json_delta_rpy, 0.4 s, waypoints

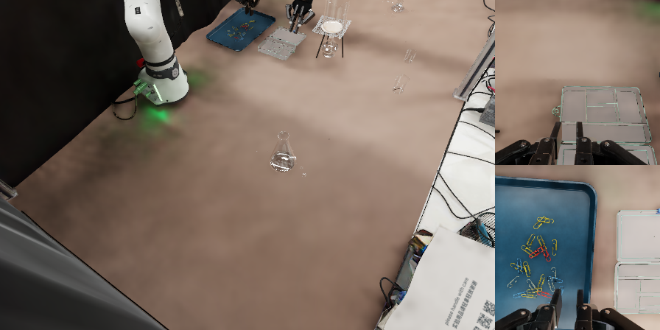R 66 -39 125, 3 0 -100, 100 -1 3, 20. L 280 -21 89, -1 -63 -78, -100 1 1, 20. Camera 845 -1142 900, -36 44 -82, 83 55 -7

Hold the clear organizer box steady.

{"right": {"position": {"x": -16.9, "y": 34.2, "z": -70.7}, "rotation": {"roll": -0.1, "pitch": 1.5, "yaw": 0.6}}, "left": {"position": {"x": 8.6, "y": -20.3, "z": -25.6}, "rotation": {"roll": -0.7, "pitch": -0.9, "yaw": 0.4}}}
